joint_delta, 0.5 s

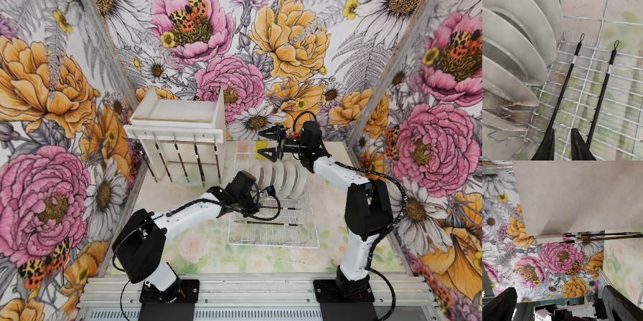R joints 16 111 86 21 -65 90, 445 -20 309, 16 99 -3, -7 -2 -100, 87. L joints -45 90 62 -21 10 28, 277 -14 145, 33 -58 -75, -94 -29 -20, 17. Camera -128 59 873, 65 0 -76, 0 -100 0

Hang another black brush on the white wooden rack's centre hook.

R486469490509479504499 L425693743249523557499
